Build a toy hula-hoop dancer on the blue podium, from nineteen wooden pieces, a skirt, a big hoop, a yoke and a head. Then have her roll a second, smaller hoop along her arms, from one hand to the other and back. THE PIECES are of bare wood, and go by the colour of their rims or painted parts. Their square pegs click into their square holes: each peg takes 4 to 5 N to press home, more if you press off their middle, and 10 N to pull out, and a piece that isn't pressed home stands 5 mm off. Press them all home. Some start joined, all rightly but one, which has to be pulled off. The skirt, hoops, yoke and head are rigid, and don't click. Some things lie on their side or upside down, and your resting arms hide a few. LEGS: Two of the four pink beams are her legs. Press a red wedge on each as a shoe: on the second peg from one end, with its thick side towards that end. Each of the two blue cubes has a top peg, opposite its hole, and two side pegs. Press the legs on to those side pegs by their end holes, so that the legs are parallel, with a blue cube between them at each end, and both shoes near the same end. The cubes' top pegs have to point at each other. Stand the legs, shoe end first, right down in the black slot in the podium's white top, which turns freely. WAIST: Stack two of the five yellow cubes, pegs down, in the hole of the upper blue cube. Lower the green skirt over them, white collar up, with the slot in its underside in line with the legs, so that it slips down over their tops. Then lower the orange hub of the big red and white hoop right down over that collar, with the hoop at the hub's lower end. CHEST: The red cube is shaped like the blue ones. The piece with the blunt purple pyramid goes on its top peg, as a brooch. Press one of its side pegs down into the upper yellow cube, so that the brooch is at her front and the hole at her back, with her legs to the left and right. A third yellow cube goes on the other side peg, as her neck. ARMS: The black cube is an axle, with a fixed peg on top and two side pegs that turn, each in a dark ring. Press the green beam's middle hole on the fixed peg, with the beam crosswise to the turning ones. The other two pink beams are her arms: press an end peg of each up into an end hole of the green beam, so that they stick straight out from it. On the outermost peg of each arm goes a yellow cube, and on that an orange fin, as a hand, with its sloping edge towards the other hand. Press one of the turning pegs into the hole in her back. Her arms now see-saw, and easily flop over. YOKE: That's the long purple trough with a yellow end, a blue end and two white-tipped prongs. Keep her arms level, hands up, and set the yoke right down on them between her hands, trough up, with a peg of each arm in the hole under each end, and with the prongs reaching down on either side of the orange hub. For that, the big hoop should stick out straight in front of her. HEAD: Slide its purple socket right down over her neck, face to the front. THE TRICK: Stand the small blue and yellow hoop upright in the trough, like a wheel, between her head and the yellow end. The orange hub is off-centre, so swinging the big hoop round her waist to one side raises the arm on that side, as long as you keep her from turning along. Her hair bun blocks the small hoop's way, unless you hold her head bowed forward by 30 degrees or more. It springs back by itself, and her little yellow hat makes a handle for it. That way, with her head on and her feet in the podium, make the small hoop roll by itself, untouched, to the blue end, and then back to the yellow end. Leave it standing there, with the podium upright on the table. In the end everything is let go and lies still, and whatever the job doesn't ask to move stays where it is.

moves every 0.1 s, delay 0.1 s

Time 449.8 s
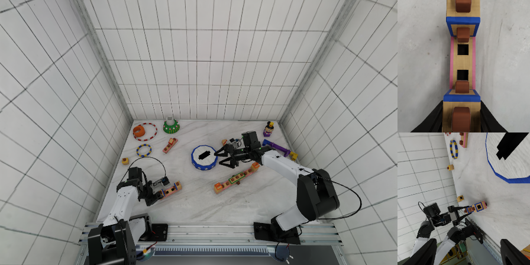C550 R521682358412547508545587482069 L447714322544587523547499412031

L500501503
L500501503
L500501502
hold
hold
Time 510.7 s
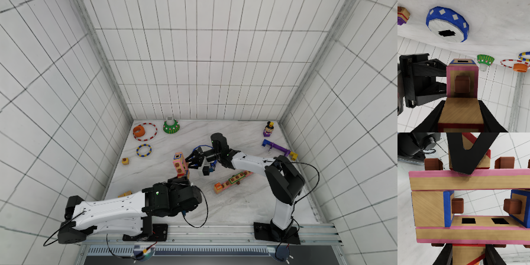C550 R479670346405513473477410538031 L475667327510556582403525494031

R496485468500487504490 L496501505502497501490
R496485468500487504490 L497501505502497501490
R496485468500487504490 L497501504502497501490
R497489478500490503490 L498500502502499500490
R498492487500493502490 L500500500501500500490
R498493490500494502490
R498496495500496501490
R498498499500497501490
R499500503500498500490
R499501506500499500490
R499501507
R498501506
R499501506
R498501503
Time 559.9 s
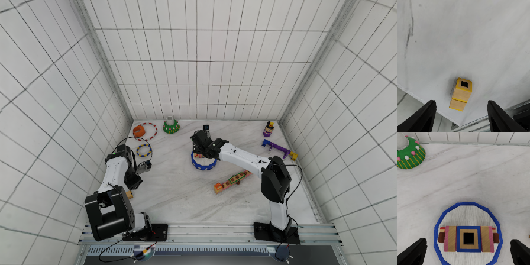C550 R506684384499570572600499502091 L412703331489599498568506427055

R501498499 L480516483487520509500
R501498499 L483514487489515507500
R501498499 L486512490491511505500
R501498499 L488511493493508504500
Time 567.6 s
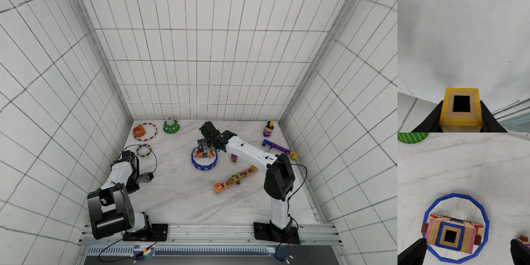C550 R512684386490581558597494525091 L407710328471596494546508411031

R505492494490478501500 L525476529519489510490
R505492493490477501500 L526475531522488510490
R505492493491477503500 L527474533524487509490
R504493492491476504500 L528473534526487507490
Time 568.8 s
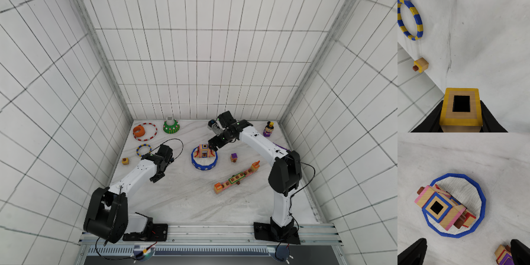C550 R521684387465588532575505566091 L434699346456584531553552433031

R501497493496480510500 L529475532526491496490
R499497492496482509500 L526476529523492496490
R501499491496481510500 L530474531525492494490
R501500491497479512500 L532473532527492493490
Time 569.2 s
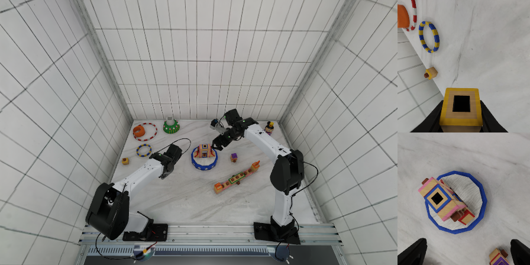C550 R523683387456586526564510576091 L442696352456579543556561444031

R500501491497482511500 L529476528524493494490
R502504491497481513500 L532474529525493491490
R502506489497479514500 L533471530527492489490
R500507489497482513500 L529473527524494490490
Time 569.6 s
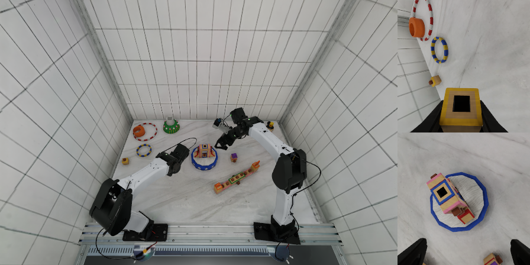C550 R526681388445581521552513585091 L450693358458573554561567457031

R502507490498482515500 L533472527525494488490
R502509490499481517500 L535470528526494487490
R500508491499484515500 L531473525522495488490
R501506494501484517500 L534471526523495486490
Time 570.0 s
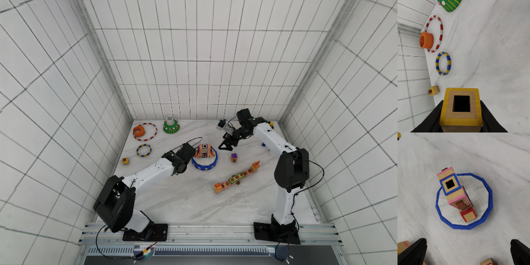C550 R529682387435574514538516591091 L459690363462567564567568469031

R501507494503482519500 L536469527525494484490
R499508493501485517500 L531472523522495486490
R502509494502486518500 L535470523523496484490
R502507494504486521500 L536468524524495481490
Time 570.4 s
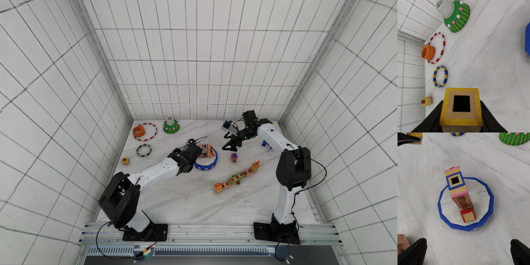C550 R532683387425565511525514596091 L468687368467560573574565480031

R504507495507485524500 L544465526525496478490
R507507497508486525500 L548463527526496476490
R506507497509488524500 L545463525525496475490
R504505496509489524500 L543463524524496475490
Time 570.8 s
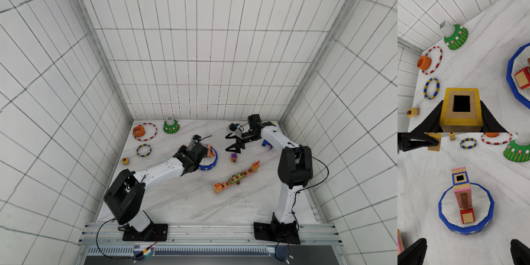C550 R535685387415552508514507599091 L478683373474552581583555490031

R501503495507491520500 L540464521522496474490
R500502496505493518500 L539464520521497474490
R498502496501495513500 L539464519520498474490
R497502496498496511500 L539464518520498474490
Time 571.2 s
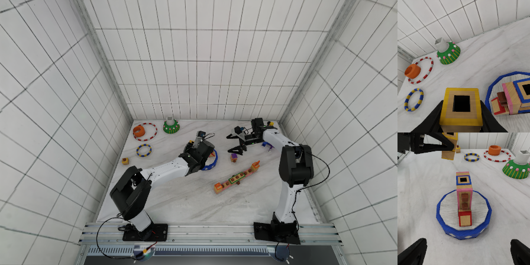C550 R537685387408539507507498600091 L489679378482544588591541498031

R497502496497497508500 L539465517519498473490
R498503496495497507500 L537466515518499474490
R498505495494497507500 L529468512515499478490
R498505495493498507500 L526472510513499479490
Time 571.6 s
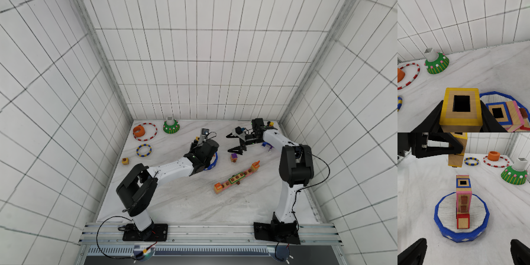C550 R537685388407537507505494600091 L498675382489537592597524502031

R498504495493498506500 L525475509512499480490
R498503495493498506500 L525478508511500481490
R498503495493498506500 L522482506510500484490
R499503495493498506500 L518484505509500486490
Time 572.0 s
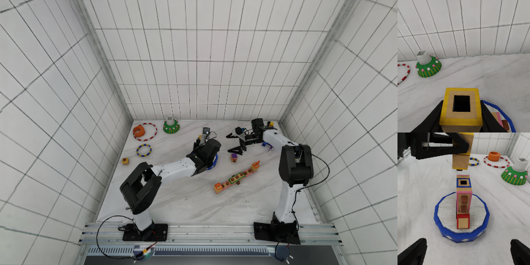C550 R537685388407536507505493600091 L502674384492532594599514503031

R498503495493498506500 L516486505508500487490
R498503495493498506500 L514488504507500489490
R498503495493498506500 L513491502506500490490
R498503495493498506500 L511494501506500492490
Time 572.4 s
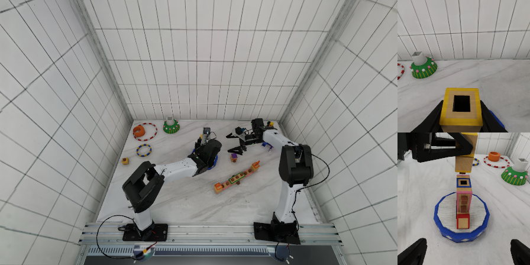C550 R537685388407536507505493600091 L504674385494530595600508504031

R499503495493498506500 L510493500505500492490
R499503495493498506500 L509493500505500493490
R498503495492498506500 L508492500504500494490
R498503495492499506500 L508493500504500494490
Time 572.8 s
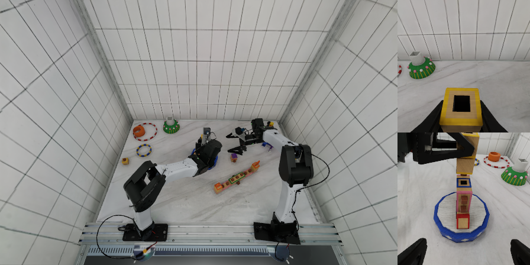C550 R537685388407536507505493600091 L505674385495529596600506504031

R498503495492499506500 L507493499504500495490
R499503495492498506500 L507493499504500495490
R498503495492498506500 L507493499504500495490
R498503495492498506500 L507493499504500495490
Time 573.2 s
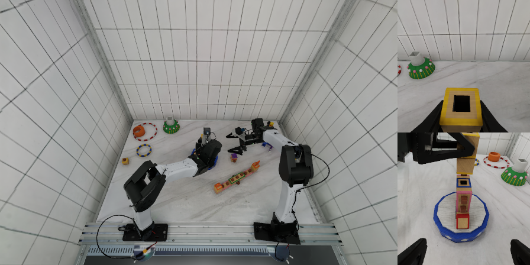C550 R537685388407536507505493600091 L505674386495528596600506504031

R498503495492499506500 L507493499503500495490
R499503495492499506500 L507493499503500495490
R499503495492499506500 L507493499503500495490
R498503495492498506500 L507493499503500495490
R498503495492498506500 L507493499503500495490
R498503495492498506500 L507496499503500495490
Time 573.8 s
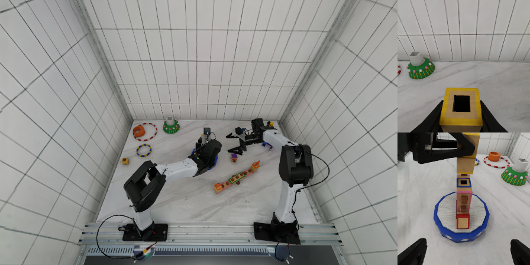C550 R537685388407536507505493600091 L505674385495528596600505504031

R499503495492499506500 L506499499503499496490
R498502495492499506500 L504502500503499497490
R499501496493499505500 L502505501502498498490
R499501496494499505500 L501504500
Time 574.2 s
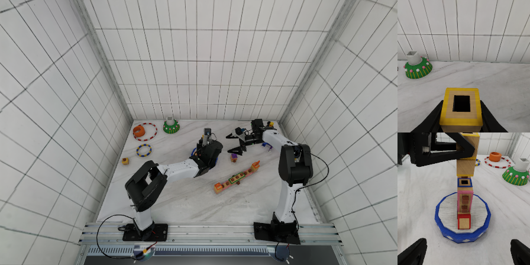C550 R537686387407536506504494600091 L507674385496527596600503504031

R499501496494499505500 L501502500
R499501497494499505500
R499501497494499505500 L501500500
R500502497494499504500
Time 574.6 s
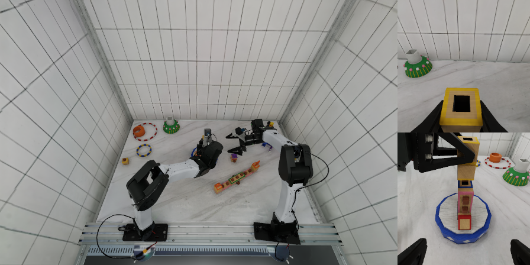C550 R536686387406535506504495600091 L507676385495527596600503504031

R500501497495499504500 L500501500
R500500497495499504500 L500501500
R500500497495499504500
R499500497495499504500
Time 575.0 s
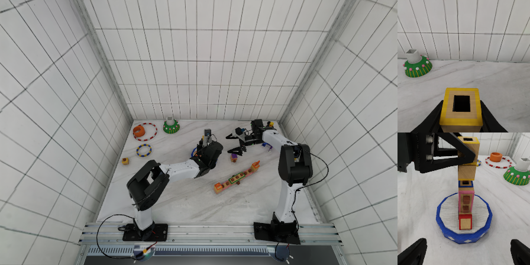C550 R536686387406535505504496600091 L507676385495527596600503504031

R499500498496499504500
R499499498496499504500
R500499498496499504500
R499499498496499504500
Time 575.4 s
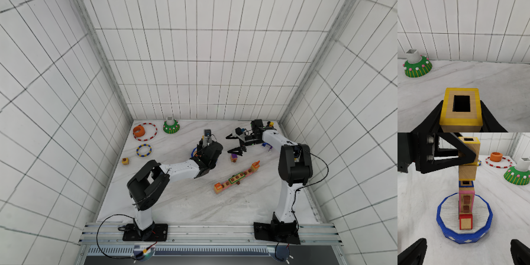C550 R536686387406535505504496600091 L507676385495526596600502505031

R499499498496499504500
R499499498496499504500
R500499498496499504500
R499499498496499504500
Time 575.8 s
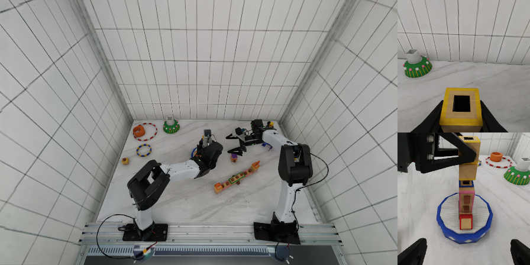C550 R536686387406535505504496600091 L507676385495526596600501505031

R499500498496499504500
R499499499496499504500 L500501499
R499499499496499504500 L500502500499501501490
R499499499496499504500 L500503500
R499499498496499504500 L500503500
R499499498496499504500 L500504500
R500499498497500504500 L501503500499501502490
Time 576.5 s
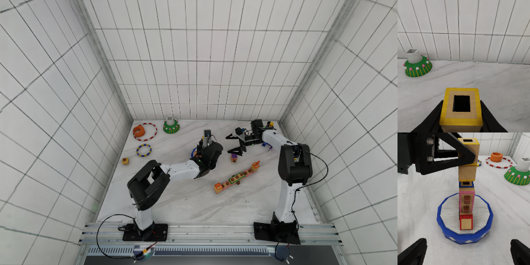C550 R536686387406535505504497600091 L507677385495526596600502505031

R500499499497500503500 L501503501
R500499499497500503500 L501504501
R500499498497500503500 L501505501
R500499498497500503500 L501505500500500501490
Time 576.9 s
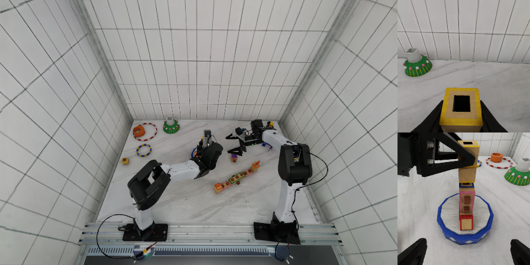C550 R536686387406534505504497600091 L507677385494526596600502505031

R500499498497500503500 L500516499498501503490
R500500498497500503500 L499526497496502505490
R500499498497500503500 L497534495493502508490
R500500499497500503500 L497542494489503512490
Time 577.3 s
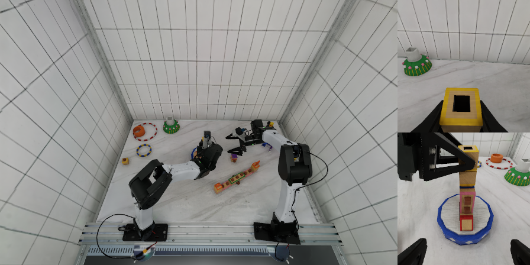C550 R536686387406534505504497600091 L507679385494525597600501506031

R500501499497500502500 L497540494489503512490
R500501499497500502500 L497536494489503511490
R500501499497500502500 L496536494489504511490
R500501499497500502500 L497537494489504512490
R500502499 L496537494489504512490
R500502499 L496537494489503512490
R500502499 L497525496491503509490
R500502499 L499513497494502507490
R500502499 L500501499496502504490
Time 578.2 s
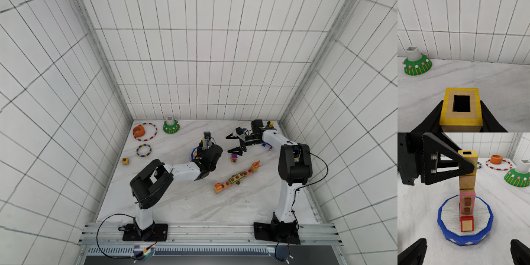C550 R536686387406533504504497600091 L507680385494524597600501506031

R500502499 L501490500498502502490
L501491501498502502490
L501491501
L501494501
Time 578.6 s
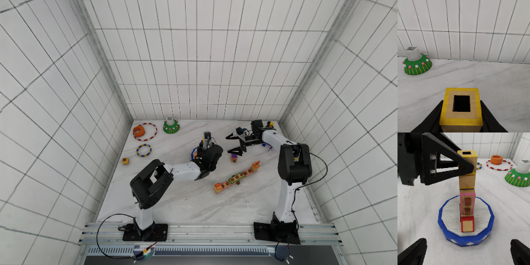C550 R536686387405531504504499600091 L507680385494525597600501506031

L500497501
L500500501
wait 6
L501500500499501502540
L500500500499501501540
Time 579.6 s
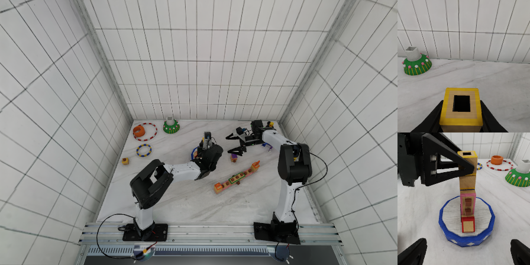C550 R536686387405531504504500600091 L507680385494525597600502506034

L500496500499501501537
L500490501500500500505
L500482501
L500473501
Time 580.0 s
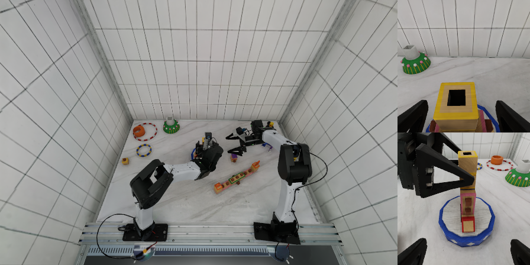C550 R536686387405531504504500600091 L508682385495528596600505503073

L500463502503499497500
L499457503504499496500
L496454505503498496500
L494455508502499497500
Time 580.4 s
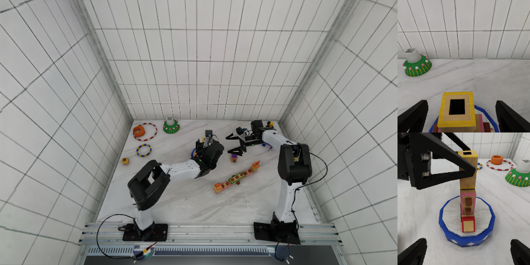C550 R536686386405531504504500600091 L508677385495528596600505503073

L486455515500498499500
L477456522499498499500
L470462527498499500500
L467468529497500500500
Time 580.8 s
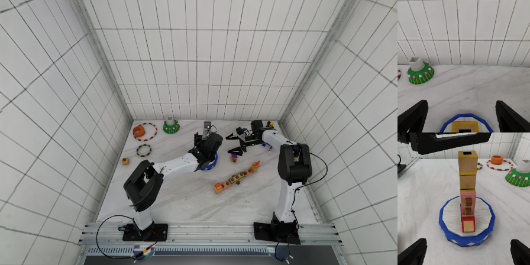C550 R536686386405531504504500600091 L505666390495529595600505504073

L472474525497501500500
L474479526497502500500
L474483527497502500500
L473486527497502499500
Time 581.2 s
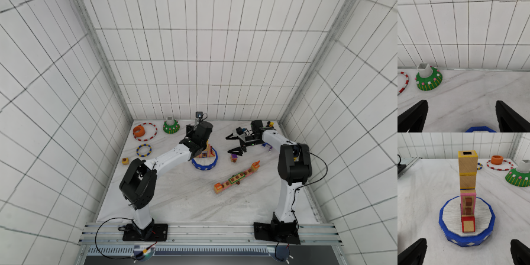C550 R536686386405531504504500600091 L495661399494534594600506505073

L471491529497502499500
L473498530497502499500
L475504530497502500500
L475509532496502500500
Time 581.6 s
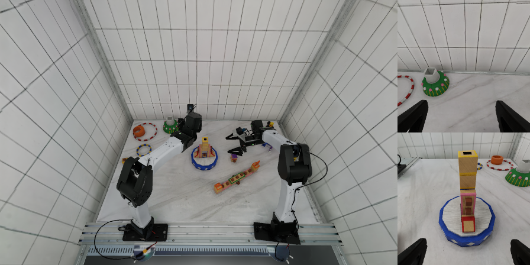C550 R536686386405531504504500600091 L484659407494538592600506504073

L475512532496503500500
L476510530498502499500
L475511529499502498500
L476513530499502498500
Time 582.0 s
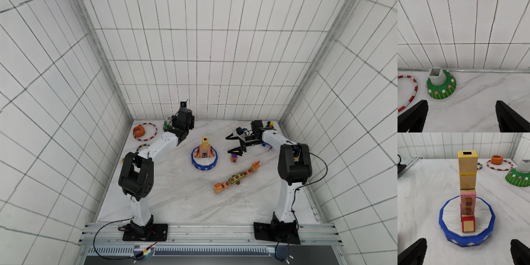C550 R536686386405531504504500600091 L475666416494544590600507503073

L477511531500502498500
L477511532502502497500
L477512531503502497500
L478511530503502497500
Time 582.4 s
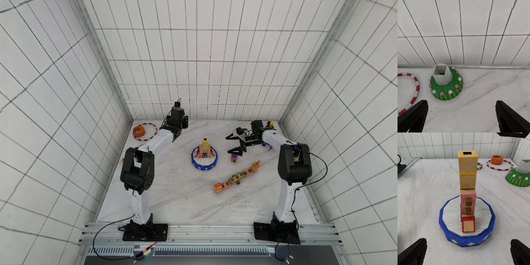C550 R536686386405531504504500600091 L466674423495549587600506502073

L478513530503502497500
L478513531504502497500
L479513529505502497500
L479516529505501497500
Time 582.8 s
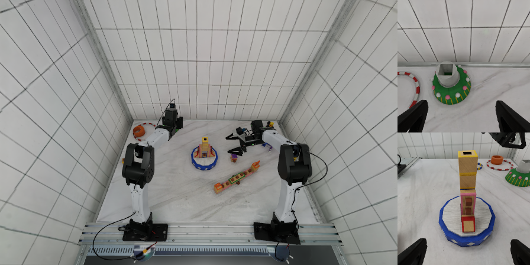C550 R536686386405531504504500600091 L458683429497552585600505501073

L480518528505501497500
L482516528505501497500
L484515527506501498500
L486512525506501498500
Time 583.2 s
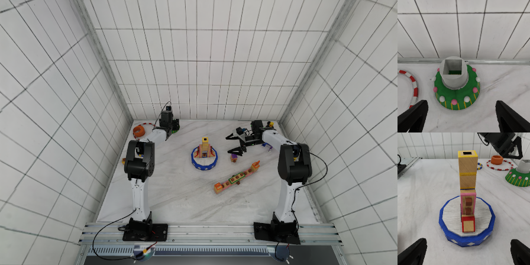C550 R536686386405531504504500600091 L452693435498554584600503500073

L489508524507501498500
L491503521507500499500
L493500521507500499500
L494497520507500499500
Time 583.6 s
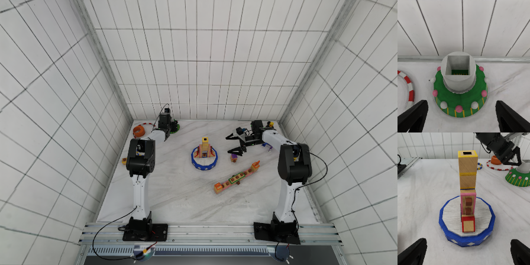C550 R536686386405531504504500600091 L449701438500555584600502499073

L494496520506499499500
L493497518506499499500
L493498517505499499500
L494497514505499499500
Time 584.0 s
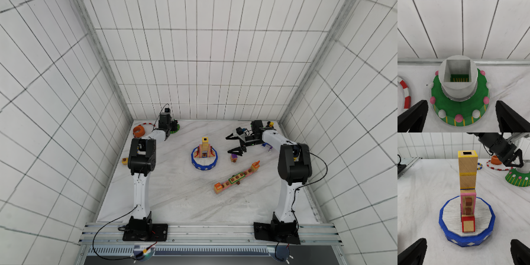C550 R536686386405531504504500600091 L449702441501553585600502498073

L494497514505499500500
L495497515505499500500
L495496515505499500500
L495495513505499499500
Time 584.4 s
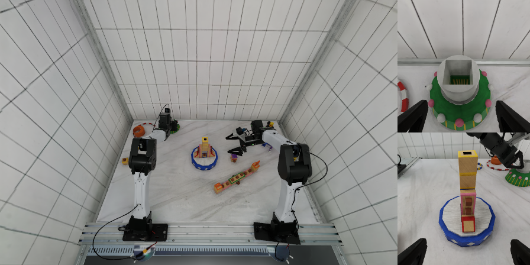C550 R536686386405531504504500600091 L448704443501554584600502498073

L494494511505498499500
L494492510505498499500
L494492510505498500500
L494493510505498500500
L494492510505498499500
L494492510505498499500
L494493510505498500500
L494492510505498500500
L494492510505498499500
L494492510505498499500
L494492510505498500500
L494493510505498500500
L491497516505498499500
L489501523505497499500
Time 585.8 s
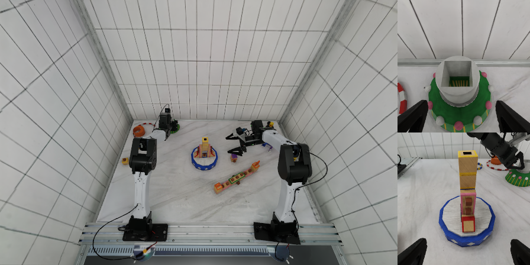C550 R536686386405531504504500600091 L449704443501553585600502498073

L489505528505497499500
L490507527503498500500
L492506521502498500500
L494504517
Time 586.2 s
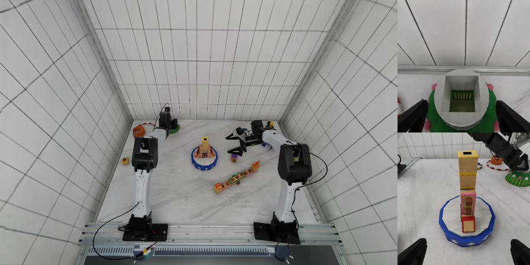C550 R536686386405531504504500600091 L447707450500551586600501499073

L494503513
L494504513
L494505513
L493504510
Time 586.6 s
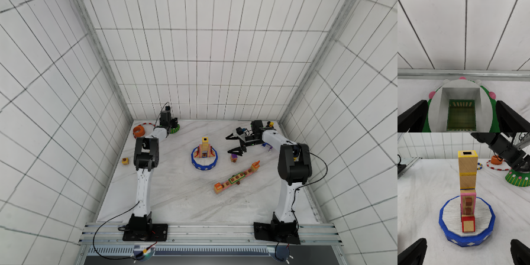C550 R536686386405531504504500600091 L447707453500551586600501499073

L493503507
L496501504
L499499503502500500500
L501499502
